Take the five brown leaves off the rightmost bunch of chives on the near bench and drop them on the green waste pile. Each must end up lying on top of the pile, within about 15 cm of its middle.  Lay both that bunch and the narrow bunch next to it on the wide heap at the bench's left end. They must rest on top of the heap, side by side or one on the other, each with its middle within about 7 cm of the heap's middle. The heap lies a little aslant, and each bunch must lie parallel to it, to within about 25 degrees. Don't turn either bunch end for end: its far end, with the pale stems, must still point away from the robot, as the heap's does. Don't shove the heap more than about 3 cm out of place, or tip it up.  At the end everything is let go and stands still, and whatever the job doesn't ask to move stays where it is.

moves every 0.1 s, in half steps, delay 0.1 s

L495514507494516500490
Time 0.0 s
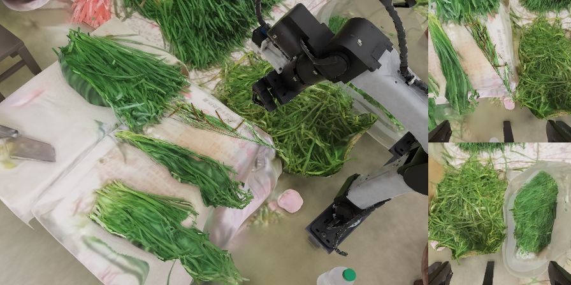C563 R615660434472589536577499564093 L528660365470589536577500564093

L489528515487530500490
L484546524483544501485
L482556531482552500490
L483560535483556501486
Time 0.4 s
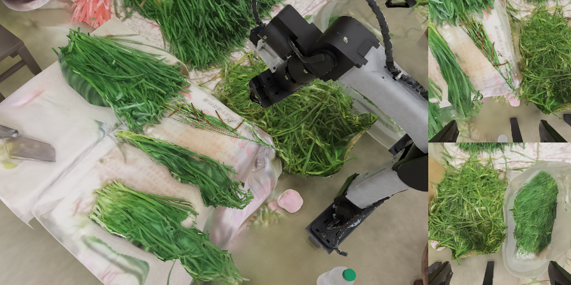C563 R615660434472589536577499564093 L526665367475591533584504554077

L483560535486558502490
L483560535486558502485
L483560535486558502490
L484560537486560502485
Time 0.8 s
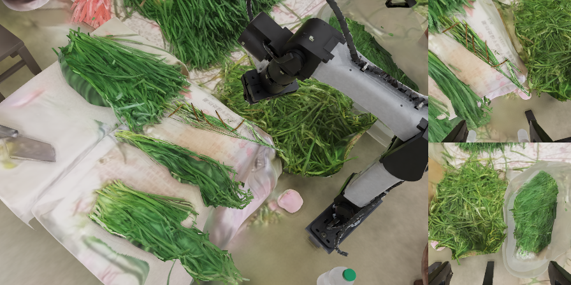C563 R615660434472589536577499564093 L522676371484595528596508528057

L484562534486560502490
L489564533484560500485
L489564530484560500490
L490566529483558499485
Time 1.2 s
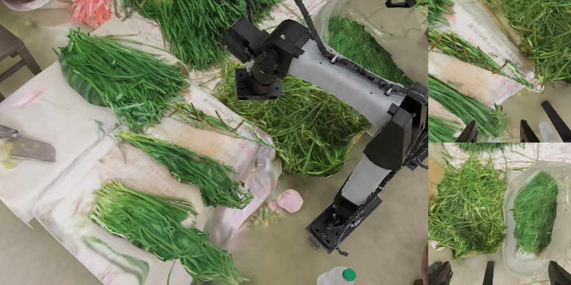C563 R615660434472589536577499564093 L519684375490597524600509504041

L488566526484558500490
L488566523483558501485
L487564519483558501490
L490566516481558503494
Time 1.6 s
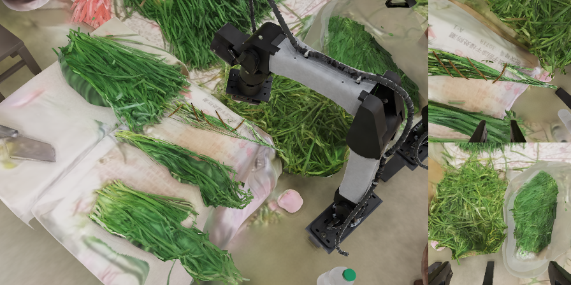C563 R615660434472589536577499564093 L517696379497599516596507473020

L490564513481556503500
L495544509486542502500
L498540504487538500500
L498536501489534499500
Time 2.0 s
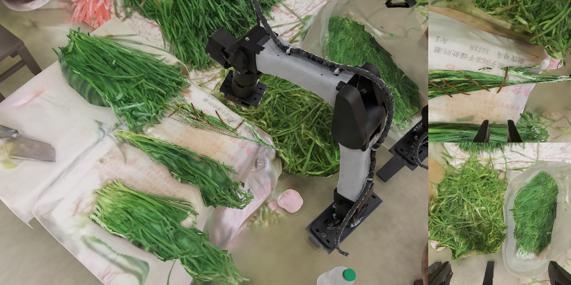C563 R615660434472589536577499564093 L515705382499600509587505452020

L500538500489532499500
L502538499487528497500
L506534498489526496500
L509532495488524495500
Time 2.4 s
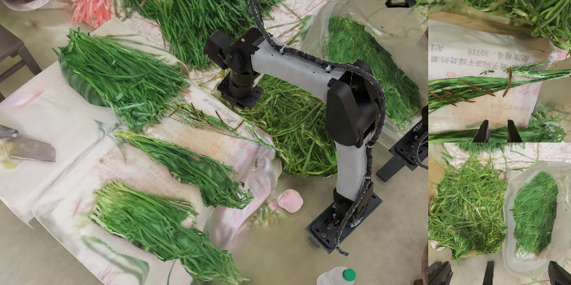C563 R615660434472589536577499564093 L514709383498600506580505441020

L510530494488524495500
L512532493488524495500
L511530491488524495500
L511528491488520495500
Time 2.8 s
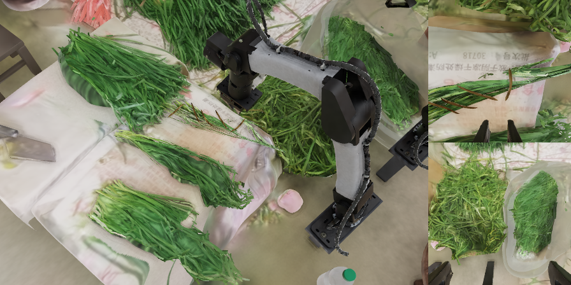C563 R615660434472589536577499564093 L513711383497600503574504433020

L511524491489514493500
L514518491492508494500
L514514491494506492500
L514512491494504492500
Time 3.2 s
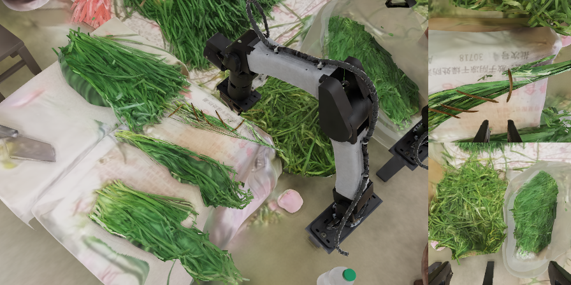C563 R615660434472589536577499564093 L513713383497600501571503429020

L515512490494504492500
L515512490494504492500
L515512490494504492500
L512510490495502494500
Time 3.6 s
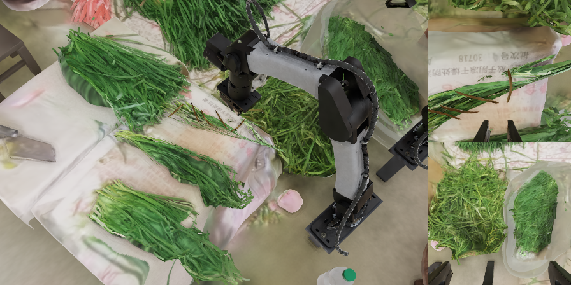C563 R615660434472589536577499564093 L514713383498600500570502428020

L509506492496500495500
L506502495
hold
hold
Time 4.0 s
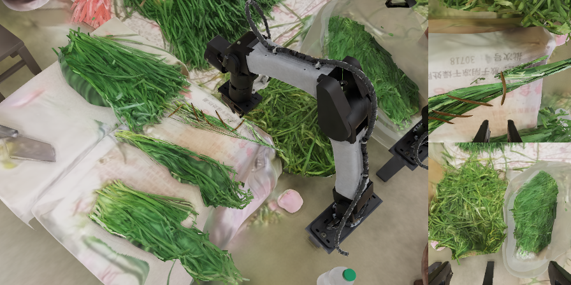C563 R615660434472589536577499564093 L515714382500600498569499428020

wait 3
L503514497
L508528494
L506542495
L498536501505498503500
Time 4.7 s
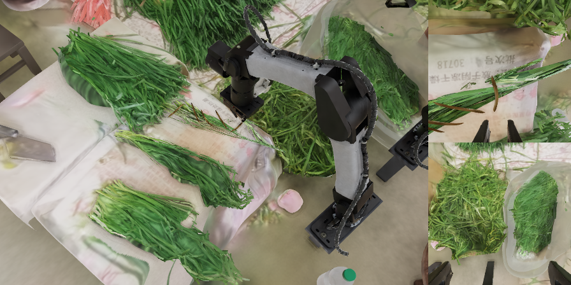C563 R615660434472589536577499564093 L517718379503600495569495428020

L491528511508498506500
L486516514509498508500
L486512514509498508500
L488512513508498506500
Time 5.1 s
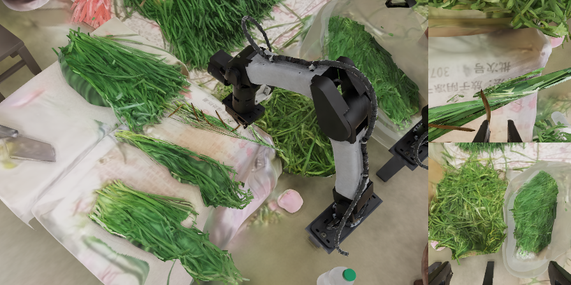C563 R615660434472589536577499564093 L518724378503600495569495428020

L489514512507498505500
L489512512507498505500
L491514511505498503500
L491516508
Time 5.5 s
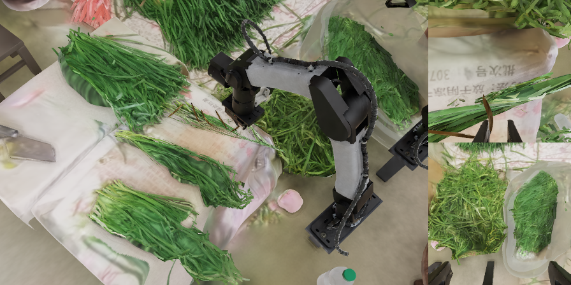C563 R615660434472589536577499564093 L518726379502600497569497428020

L491516508
L492512509
L492506509
L494504508
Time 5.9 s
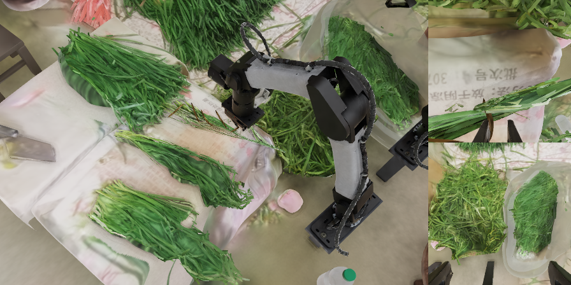C563 R615660434472589536577499564093 L517728379501600497569497428020

L494504508
L494504508
L494502508
L494502508
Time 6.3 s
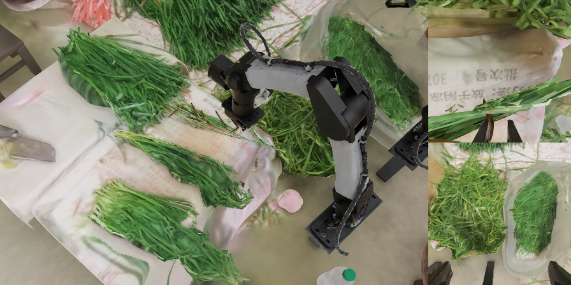C563 R615660434472589536577499564093 L517728379501600497569497428020

L494502508
L495502507
L497502505
L497500505
L498500504
L498500504
L498500504
hold
L500504503
L500510503
L498508501501500502495
L498508501501500502495
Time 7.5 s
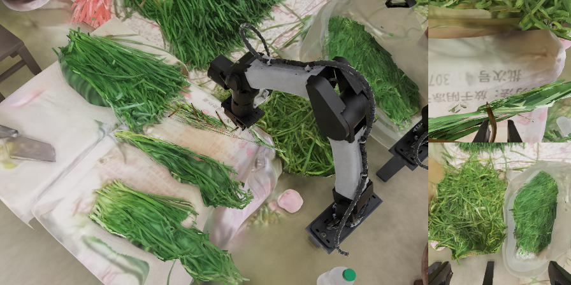C563 R615660434472589536577499564093 L517729380501600498570498429018

L498506501500500500492
L500504500500500500493
L500504500500500500494
L500504500500500500495
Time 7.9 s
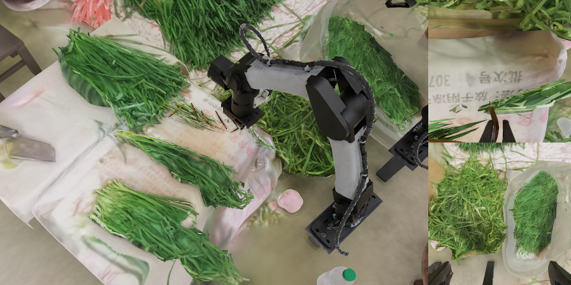C563 R615660434472589536577499564093 L517729380501600498570498429009

L500504500500500500495
L500504500500500500495
L500486500
L500466500
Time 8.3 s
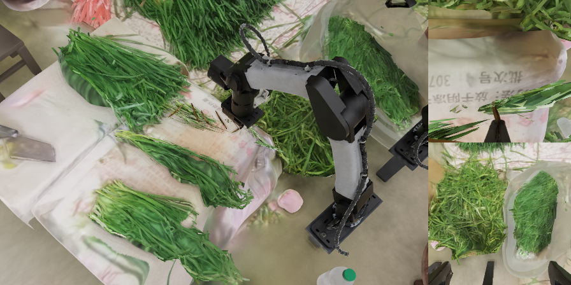C563 R615660434472589536577499564093 L517729380501600498570498429004

L505442506
L510418515500500503506
L514428507
L520446496
L519462482495500497500
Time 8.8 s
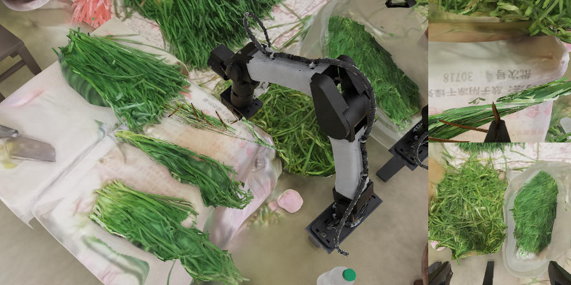C563 R615660434472589536577499564093 L516723384499600501570501428004

L513464481
L508462485
L507462486
L504464489
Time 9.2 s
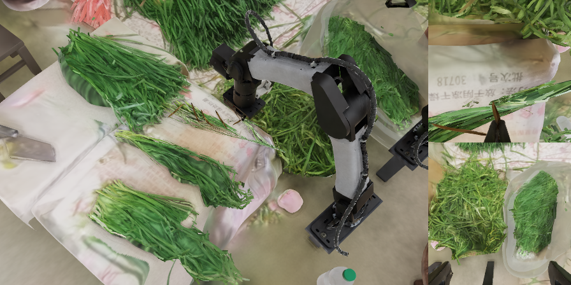C563 R615660434472589536577499564093 L518722383502600498570498428004

L502472493
L500486494
L499498496
L497504497
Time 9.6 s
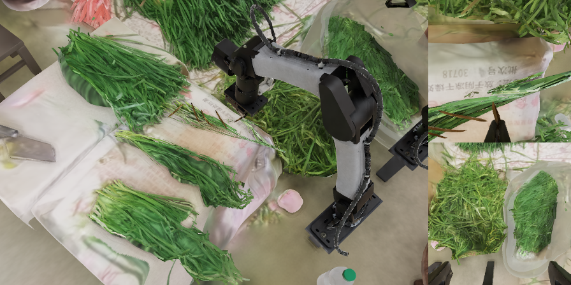C563 R615660434472589536577499564093 L519718383501600499570499428004

L496504498
L494504500
L494504500
L496504498
L497506500
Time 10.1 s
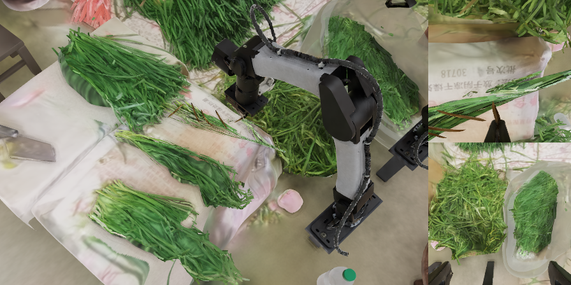C563 R615660434472589536577499564093 L519718382501600499570499428004

L497506500
L497506500
L498504501
L516506513500492500500
L535506526500484500500
L556512539500478500500
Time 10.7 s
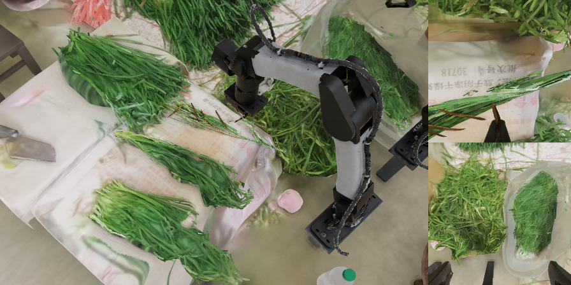C563 R615660434472589536577499564093 L519718383500600499572499430004

L574518548499476498500
L582524548499472498500
L578526547499468498500
L574534545500466500500
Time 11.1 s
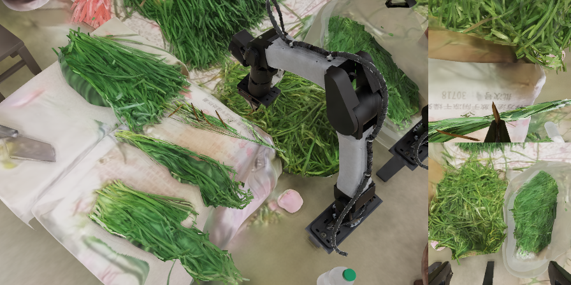C563 R615660434472589536577499564093 L531720391500600499578499437004

L573540543500464500500
L572546542499464498500
L569550541499464498500
L569556541497464497500
